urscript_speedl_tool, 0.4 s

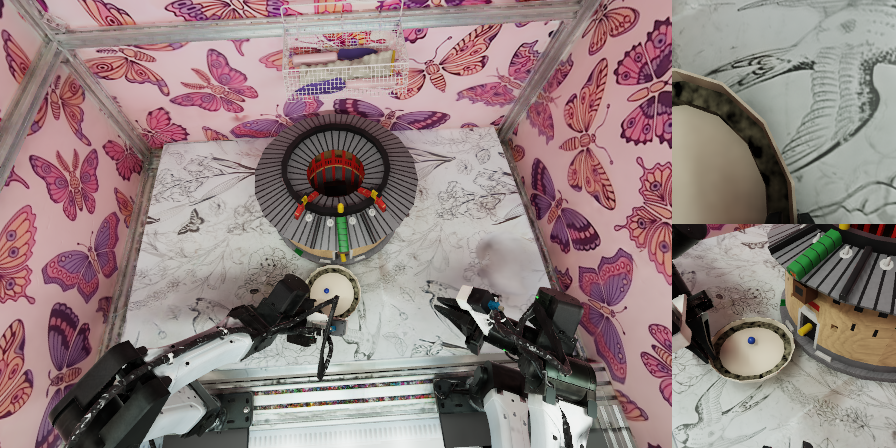R 197 657 146, -78 36 50, 54 -1 84, 12. L -37 830 148, 61 78 13, -12 26 -96, 6. Camera 869, -1 90 44, 100 1 0

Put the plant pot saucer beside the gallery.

speedl(in_tool([0.000, 0.000, 0.000, 0.00, 0.00, 0.00]), a=5) # right
rq_move(223) # right
speedl(in_tool([-0.002, 0.002, -0.001, 0.00, 0.00, 0.00]), a=5) # left
rq_move(255) # left
